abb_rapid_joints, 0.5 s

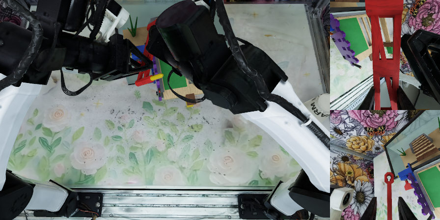R joints 51 100 121 -56 19 67, 328 24 392, 74 42 -53, -9 -72 -69, 31. L joints -26 90 114 -76 38 -35, 269 60 368, 16 -76 -63, -16 -65 75, 31. Camera -1 3 844, 34 2 -94, 1 -100 -2
T_ROB_R: MoveAbsJ [51.4,99.6,121.2,-56.2,18.7,66.6], vmax, fine, tool0;
T_ROB_R: g_MoveTo 31.3;
T_ROB_L: MoveAbsJ [-25.9,90.4,114.0,-76.1,38.0,-34.5], vmax, fine, tool0;
T_ROB_L: g_MoveTo 31.3;

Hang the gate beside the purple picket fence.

T_ROB_R: MoveAbsJ [50.8,101.8,121.5,-55.1,17.6,65.2], vmax, fine, tool0;
T_ROB_R: g_MoveTo 30.5;
T_ROB_L: g_MoveTo 0.0;
